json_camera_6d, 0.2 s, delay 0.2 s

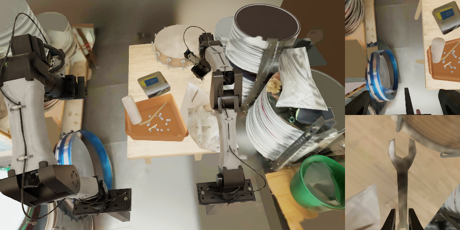R 135 -203 1069, -10 26 96, 70 -67 25, 19. L -328 -70 679, -1 9 100, 100 -8 2, 92. Camera 833, -1 -54 -84
{"right": {"position": [0.135, -0.203, 1.069], "rotation": [-0.706, -0.699, 0.114, 0.701, -0.666, 0.253], "gripper": 0.019}, "left": {"position": [-0.328, -0.070, 0.679], "rotation": [-0.081, -0.993, 0.089, 0.997, -0.080, 0.016], "gripper": 0.092}}

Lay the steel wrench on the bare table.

{"right": {"position": [0.140, -0.202, 1.088], "rotation": [-0.714, -0.694, 0.088, 0.688, -0.672, 0.274], "gripper": 0.039}, "left": {"position": [-0.328, -0.070, 0.679], "rotation": [-0.081, -0.993, 0.088, 0.997, -0.080, 0.016], "gripper": 0.092}}
